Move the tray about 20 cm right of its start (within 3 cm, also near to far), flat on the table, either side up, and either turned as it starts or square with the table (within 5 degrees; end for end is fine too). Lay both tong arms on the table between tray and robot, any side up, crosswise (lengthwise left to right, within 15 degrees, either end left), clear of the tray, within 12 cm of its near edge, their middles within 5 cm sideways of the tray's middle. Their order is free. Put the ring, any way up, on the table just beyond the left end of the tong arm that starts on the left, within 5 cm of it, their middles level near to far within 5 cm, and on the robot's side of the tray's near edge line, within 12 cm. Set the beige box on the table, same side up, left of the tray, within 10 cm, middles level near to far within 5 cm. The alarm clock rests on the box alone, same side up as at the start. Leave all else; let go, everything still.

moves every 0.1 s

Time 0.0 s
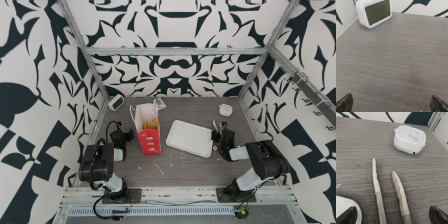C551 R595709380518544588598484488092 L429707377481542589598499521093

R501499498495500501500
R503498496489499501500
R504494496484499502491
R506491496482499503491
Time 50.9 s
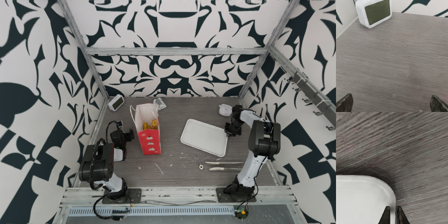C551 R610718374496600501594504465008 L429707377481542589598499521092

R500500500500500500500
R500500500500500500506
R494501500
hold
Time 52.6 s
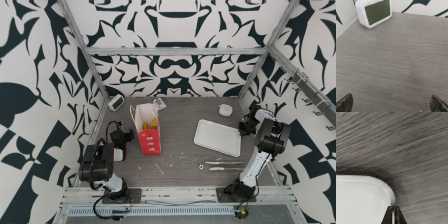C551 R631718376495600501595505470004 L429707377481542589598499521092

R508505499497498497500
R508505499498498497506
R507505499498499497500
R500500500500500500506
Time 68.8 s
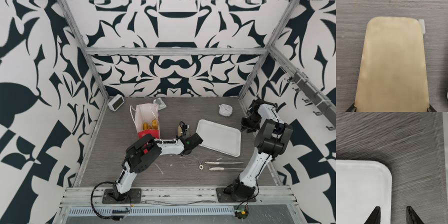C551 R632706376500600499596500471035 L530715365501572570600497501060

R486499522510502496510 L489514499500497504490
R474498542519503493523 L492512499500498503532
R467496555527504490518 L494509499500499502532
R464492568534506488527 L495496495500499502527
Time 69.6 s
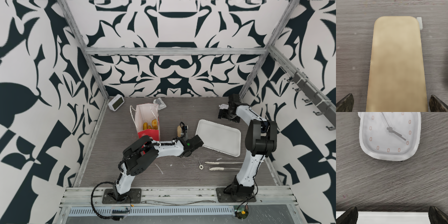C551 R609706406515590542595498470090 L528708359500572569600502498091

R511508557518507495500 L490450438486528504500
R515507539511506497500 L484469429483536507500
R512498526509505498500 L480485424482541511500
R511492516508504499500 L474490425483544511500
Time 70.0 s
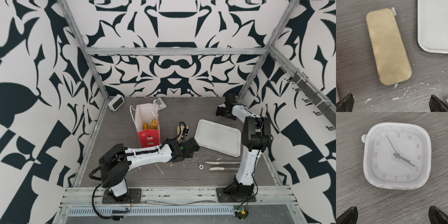C551 R609710415518586547594498467091 L525694340519579559595502468091

R510491513507503499500 L471487426484546510500
R509493512506503499500 L457486432486546509500
R509493511506503499500 L447487437487546510500
R509493511506503499500 L437491443488545511500
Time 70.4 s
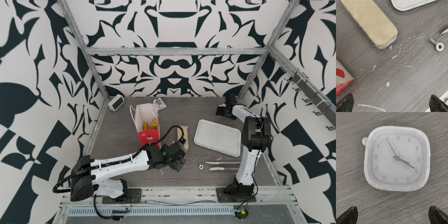C551 R610710415518586548594499467091 L513687322535585540574502432091

R509494511506503499500 L433494448489543511500
R509494511506503499500 L441499457490537510500
R509494511506503499500 L451503461491532509500
R509494511506503499500 L471507470492524507500
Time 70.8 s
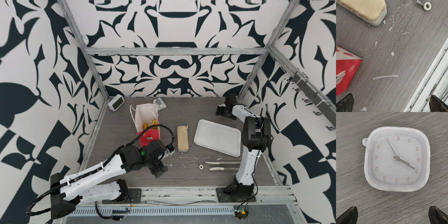C551 R610710415518586548594499466091 L496682314539588526551504414091

R509494510505503499500 L484509477492517505500
R508495509505502499500 L493508483493511503500
R507496508504502499500 L497506487494507501500
R506497507504502499500 L498505489495505501500
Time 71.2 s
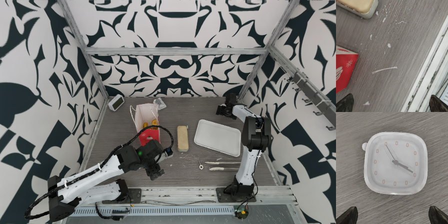C551 R610709416519585550594499466091 L494683311538590522543504410091

R506497506503502499500 L498505490495504500500
R506497506503502499500 L498505490495503500500
R506498506503502499500 L498504490495503500500
R506498506503502499500 L498504491495503500500
R505498506503502499500 L499503491495503500500
R505498506503502500500 L499503491495503500500
R505498506503501500500 L499503491495503500500
R505498506503501500500 L499503491495503500500
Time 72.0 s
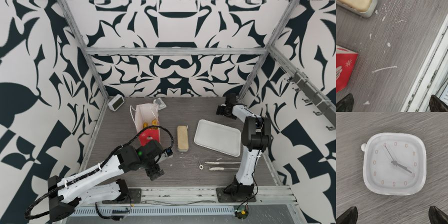C551 R611709416519585550594499465091 L493684311537591521543503410091

R505498506503501500500 L499503491495503500500
R505498506503501500500 L499503492496503500500
R504498506503501500500 L499502495497502500500
R504498506503501500500 L499502497
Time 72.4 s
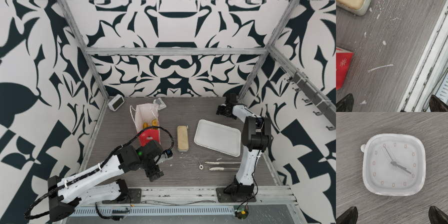C551 R611709417520584550594499465091 L493684309538591517540500409091

R504498505 L499501499
R503499505
R503499505
R503499505
R503499504
R503499504
R503499504
R502499504
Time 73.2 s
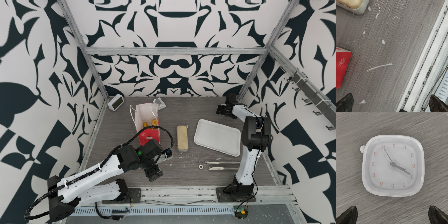C551 R611709417520584550594499465091 L493684309538591516540500408091

R504506510502503500500
R506513515502505500500
R508519519501505500500
R509522519500505499500
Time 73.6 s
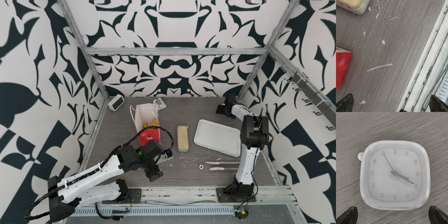C551 R612713421521584550593500462091 L493684309538591516540500408091

R509517517501504499500
R510512516502503499500
R508505511
R506502508
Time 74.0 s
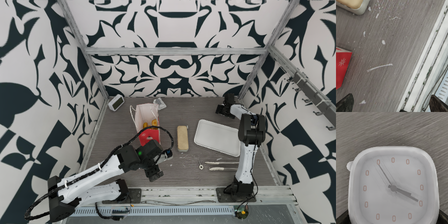C551 R614717425522584550592499460091 L493684309538591516540500408091

R503500505
R502500504
R502501503501501499460
R502502503500501499460
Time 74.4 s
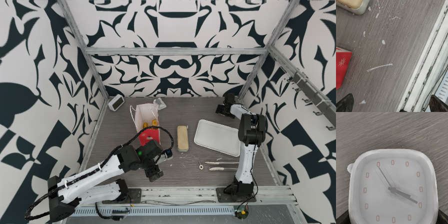C551 R614716425522584550592500460090 L493684309538591516540500408091

R502502503500501499460
R502502502500501499460
R502488501500501500460
R502473501
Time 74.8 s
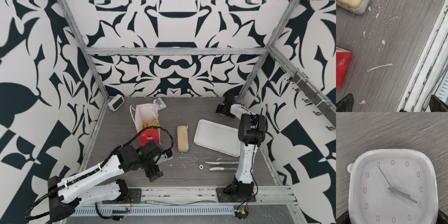C551 R614716425522584550592499460089 L493684309538591516540500408091

R502461501
R502452502
R502462500
R502471498
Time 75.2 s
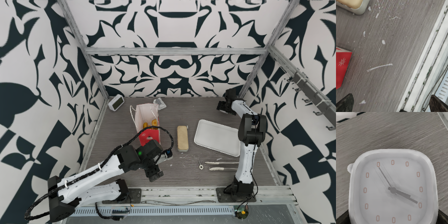C551 R614709426522585548592499460089 L493684309538591516540500408091

R502479497
R502479498503501499490
R502477501505501499490
R502477502505501499490
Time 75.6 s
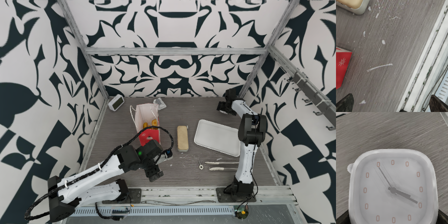C551 R614709425522586547592498460089 L493684309538591516540500408091

R502477502505501499490
R502477502505501499490
R502477502505501499490
R502477502505501499490
R502478502505501499490
R502483502504501499490
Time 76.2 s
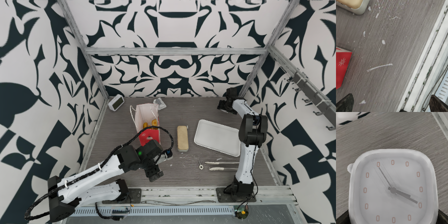C551 R614705426522584549592499460089 L493684309538591516540500408091

R502492501
hold
R502501500
R502501500
R502502500
hold
R501501500
R502501500
R502501500
R502501500
R501501500
R501501500
R501501500
R490498492500498500490
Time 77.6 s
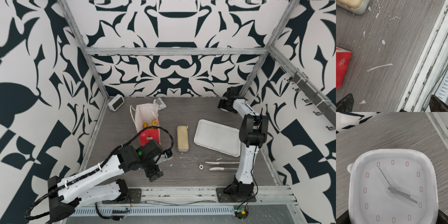C551 R614703426523583550591499459089 L493684309538591516540500408091

R479494483499495500490
R458488469499490500490
R441481462499487500490
R428482458500483500490
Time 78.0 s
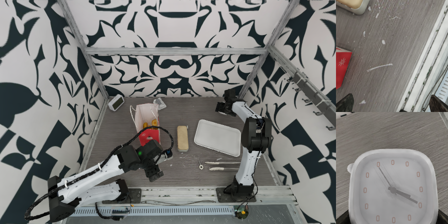C551 R604699414519585550594499467089 L493684309538591516540500408091

R426486457500482501490
R429496453499483501490
R432503453499483501490
R431506453499483501490
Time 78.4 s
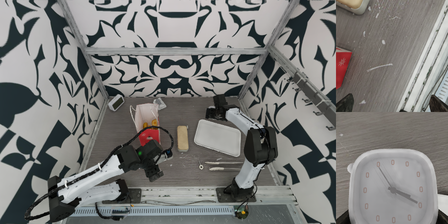C551 R581695398508585552599499486089 L493684309538591516540500408091

R431506454500483501490
R431504455501484501490
R433504454501485500490
R433504454502485500490
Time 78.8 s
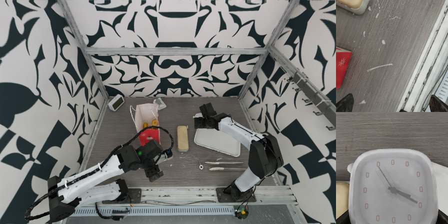C551 R558694381497585553600500506089 L493684309538591516540500408091

R435505453502486500490
R439509455502488500490
R443513458502490499490
R457524468501494499490
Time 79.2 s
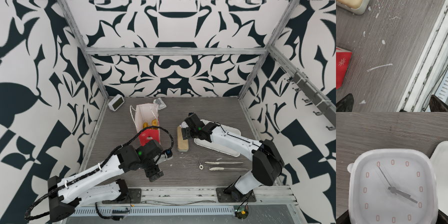C551 R537694365487583554597500523089 L493684309538591516540500408091

R469534476
R484538488
R493539496500503498490
R497530500500502498490
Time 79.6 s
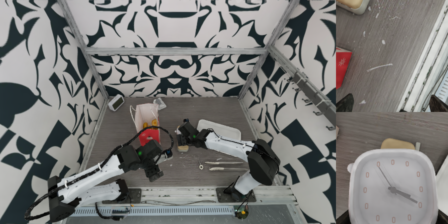C551 R532701361486583554597501524089 L493684309538591516540500408091

R497521501
R496515501
R496515500
R498516498499500496490
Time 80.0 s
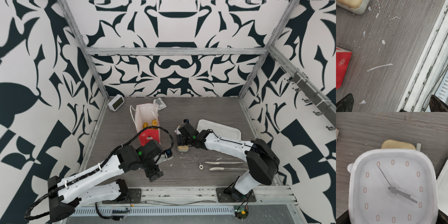C551 R531701361485582556597502523089 L493684309538591516540500408091

R499516498498500496490
R498517497498499496490
R498517497498499496490
R498517497498499496490
R498517497498499496490
R498517497498499496490
R498517497498499496490
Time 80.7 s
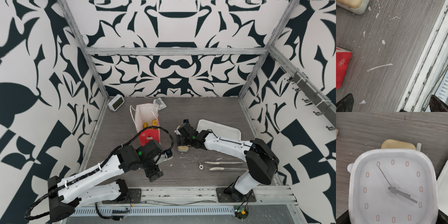C551 R531703361486582555597501523089 L493684309538591516540500408091

R499515498498499497490
R501508499
R501504500
R502504499
